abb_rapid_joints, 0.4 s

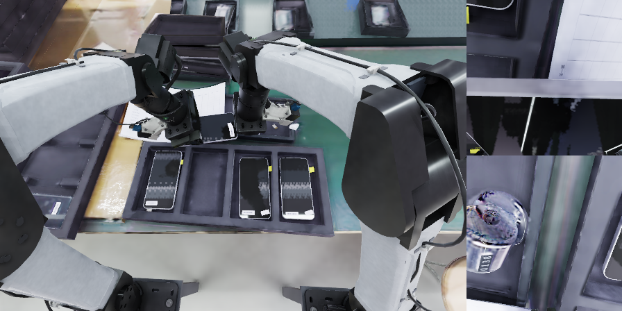R joints 30 121 100 -59 0 113, 386 -3 82, 14 8 -99, -98 -12 -15, 7. L joints -9 102 73 -44 17 -113, 375 120 97, 23 -34 -91, 96 23 16, 76. Camera 50 2 551, 48 4 -88, 4 -100 -3
T_ROB_R: MoveAbsJ [30.5,120.9,100.0,-59.4,-0.1,113.4], vmax, fine, tool0;
T_ROB_R: g_MoveTo 7.1;
T_ROB_L: MoveAbsJ [-8.8,101.6,73.0,-44.1,17.2,-113.1], vmax, fine, tool0;
T_ROB_L: g_MoveTo 76.1;

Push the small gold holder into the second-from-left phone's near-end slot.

T_ROB_R: MoveAbsJ [29.8,120.8,99.9,-59.3,1.6,113.2], vmax, fine, tool0;
T_ROB_R: g_MoveTo 0.0;
T_ROB_L: MoveAbsJ [-8.7,101.4,73.0,-44.1,17.2,-112.8], vmax, fine, tool0;
T_ROB_L: g_MoveTo 59.7;
